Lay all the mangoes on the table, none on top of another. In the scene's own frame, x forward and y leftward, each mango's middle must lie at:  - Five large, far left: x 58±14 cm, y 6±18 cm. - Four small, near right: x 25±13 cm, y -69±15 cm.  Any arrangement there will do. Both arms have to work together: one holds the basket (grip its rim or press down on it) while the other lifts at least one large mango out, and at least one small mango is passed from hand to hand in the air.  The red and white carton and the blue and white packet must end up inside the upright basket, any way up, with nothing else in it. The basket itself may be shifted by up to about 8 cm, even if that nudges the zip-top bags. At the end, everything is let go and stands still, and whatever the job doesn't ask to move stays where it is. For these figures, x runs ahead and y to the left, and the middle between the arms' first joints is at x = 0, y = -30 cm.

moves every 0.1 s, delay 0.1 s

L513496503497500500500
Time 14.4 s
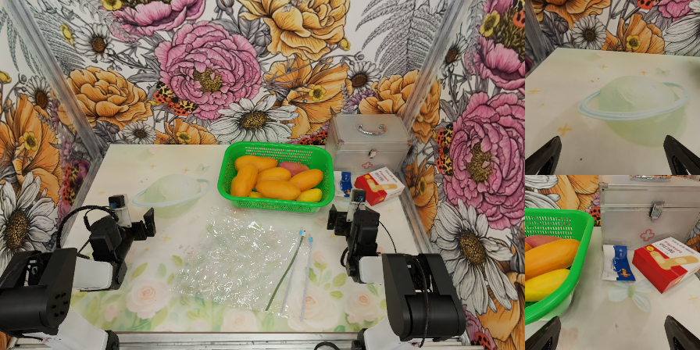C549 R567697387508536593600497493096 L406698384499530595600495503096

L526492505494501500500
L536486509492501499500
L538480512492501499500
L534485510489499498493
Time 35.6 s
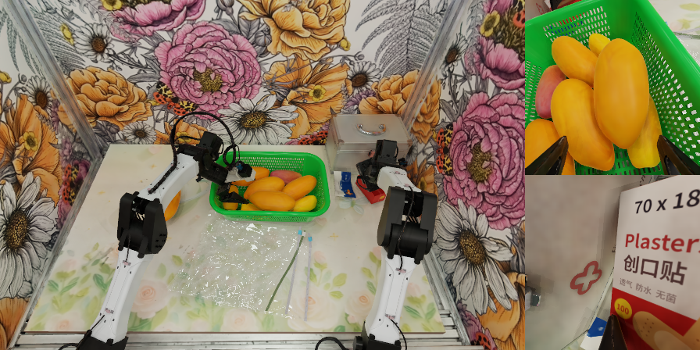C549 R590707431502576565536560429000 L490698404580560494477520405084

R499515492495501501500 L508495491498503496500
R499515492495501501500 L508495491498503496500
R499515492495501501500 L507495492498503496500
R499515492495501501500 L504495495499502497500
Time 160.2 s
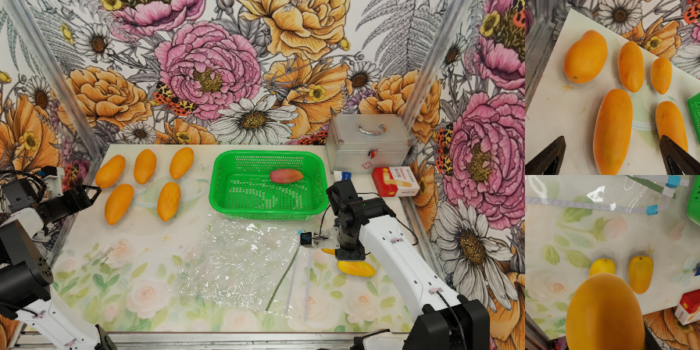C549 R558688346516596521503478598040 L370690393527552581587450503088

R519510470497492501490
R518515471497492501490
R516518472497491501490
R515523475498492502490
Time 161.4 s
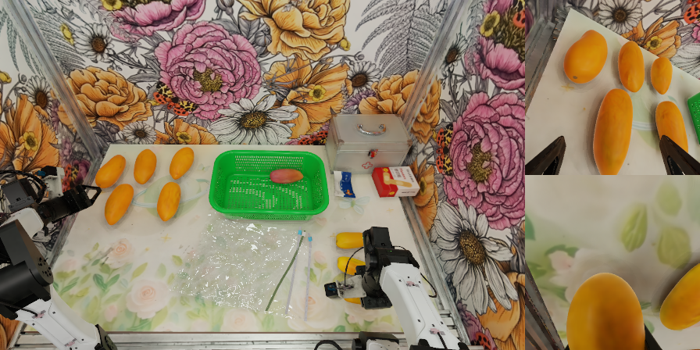C549 R572711324513599507494493600040 L370690393527552581587450503088

R500506508506498500490
R500505508505498500490
R500506507505498500490
R500506507504498500490
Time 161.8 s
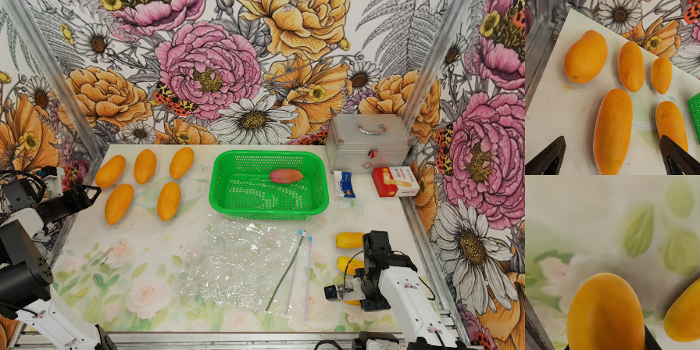C549 R572714325513599509493492599040 L370690393527552581587450503088

R500506507504499500490
R500503507504499501490
R500500506504499501490
R500498506504499501490
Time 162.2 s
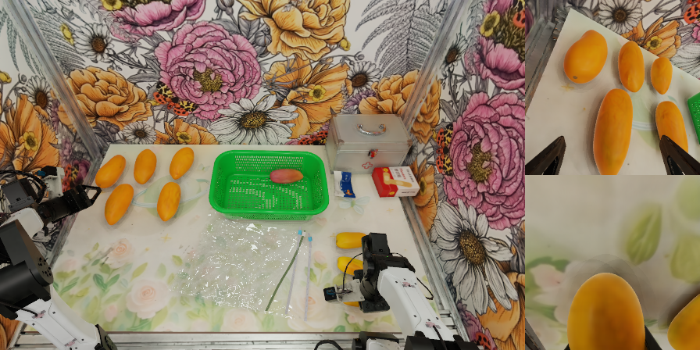C549 R572716325513599509493492599040 L370690393527552581587450503088

R499497505504499500490
R499497505504499500490
R499498505503499500490
R499498504503499500490
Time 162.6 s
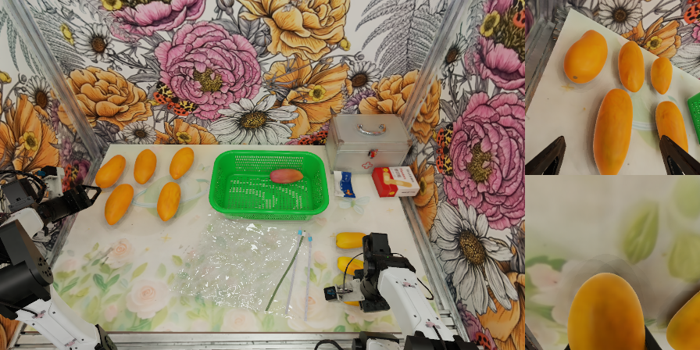C549 R573716325513599510492491599040 L370690393527552581587450503088

R499498503
R499498502
hold
hold
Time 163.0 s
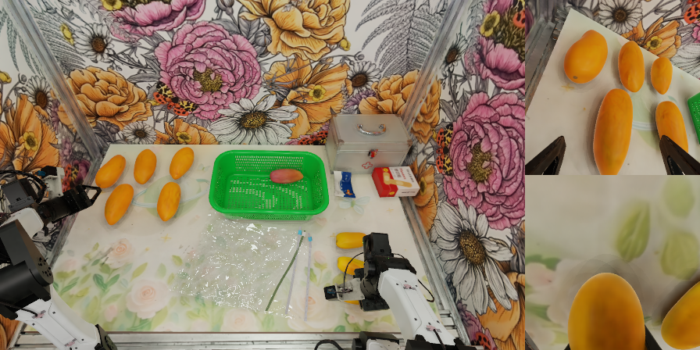C549 R572715326512598512492488599040 L370690393527552581587450503088

hold
R500500500500500500530
R500500500500500500530
R500500500500500500527
hold
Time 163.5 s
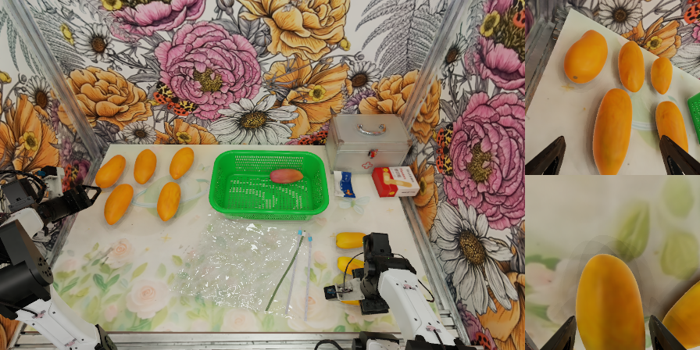C549 R572715326512598512492488599068 L370690393527552581587450503088

R498480498
R497459496
R495440497498501500500
R494433496497502499500
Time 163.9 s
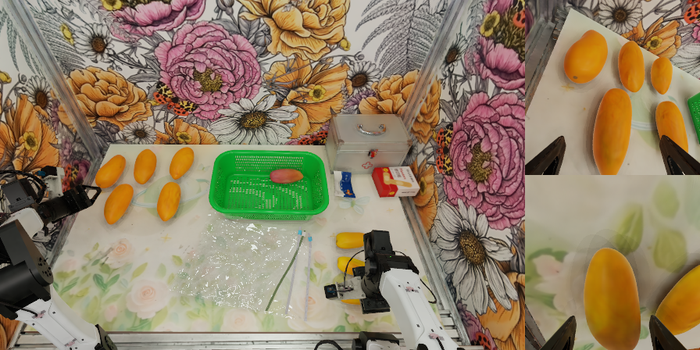C549 R572709327512598514491487599069 L370690393527552581587450503088

R489452498489505497500
R485472502483507496500
R485487512483509496500
R488492522487510497500
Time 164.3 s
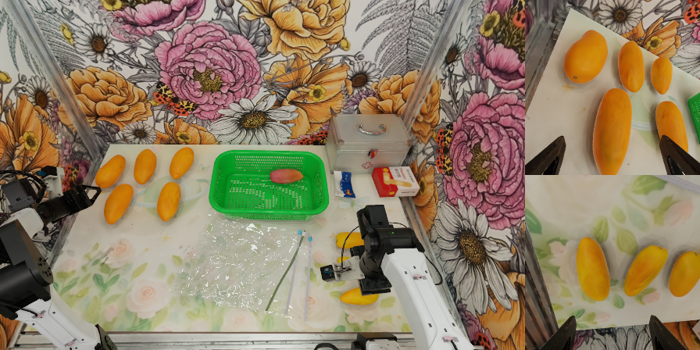C549 R565693332513599506490495599069 L370690393527552581587450503088

R489489529494509498500
R488484533499508499500
R487485535499506500500
R486486534499506501500
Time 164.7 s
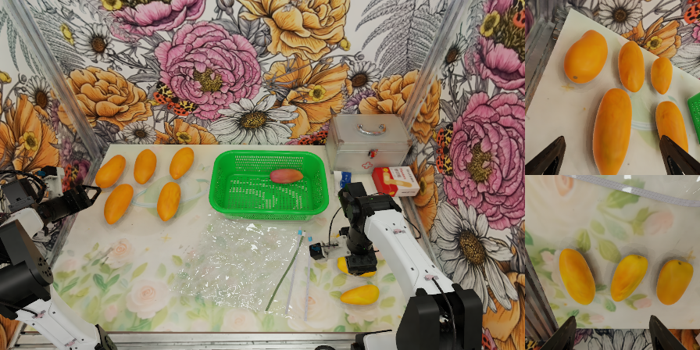C549 R561690343513599502495499600069 L370690393527552581587450503088

R486487535498505501500
R484487535498505502500
R483487534498504503500
R483488533498504503500
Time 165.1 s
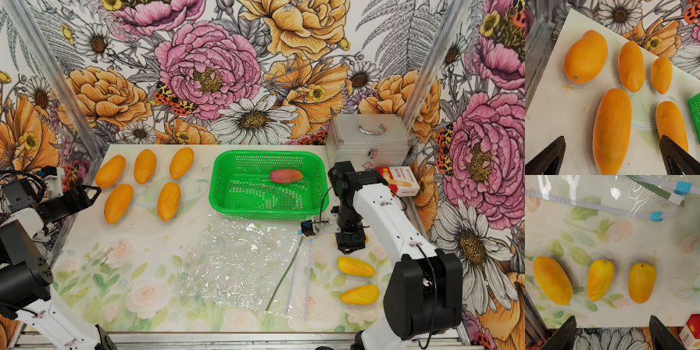C549 R557687355512599502497498600069 L370690393527552581587450503088

R483488532499504503500
R483490533499503503500
R482492533499503503500
R482493534500503504500
